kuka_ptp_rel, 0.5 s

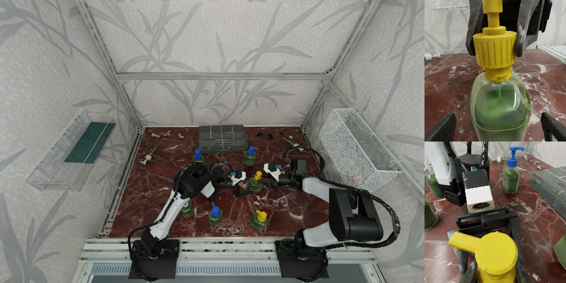R joints -2 86 35 -5 -66 -53, 285 -158 122, 26 90 -34, 96 -28 -1, 32. L joints -43 141 60 79 50 4, 287 -130 53, -4 -100 -2, -100 4 -2, 83. Camera -115 56 886, 64 1 -77, 1 -100 -1

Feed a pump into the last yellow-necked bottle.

R: PTP_REL {A1 0.02, A2 1.05, A3 -0.66, A4 1.78, A5 0.01, A6 0.04}
R: GRIP(0.0)
L: PTP_REL {A1 -0.53, A2 0.47, A3 0.74, A4 -0.16, A5 -0.57, A6 -0.03}
L: GRIP(81.9)
